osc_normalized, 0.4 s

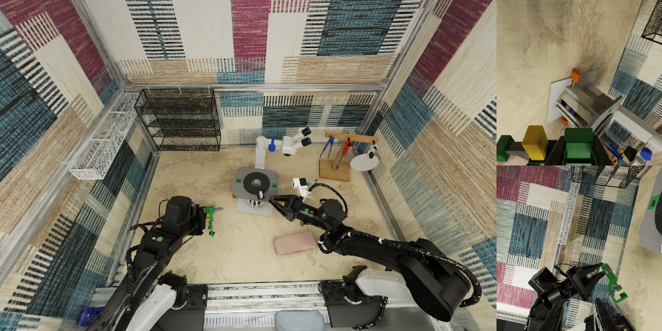R 246 -32 253, 40 91 8, 20 0 -98, 27. L 246 218 185, 70 -26 -66, 70 9 71, 21. Camera -112 56 884, 63 -1 -77, -3 -100 -1

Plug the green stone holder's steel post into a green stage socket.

[-0.016, 0.050, 0.112, 0.185, 0.123, 0.022, 0.40, 0.038, -0.262, 0.232, 0.098, -0.355, -0.242, 0.78]
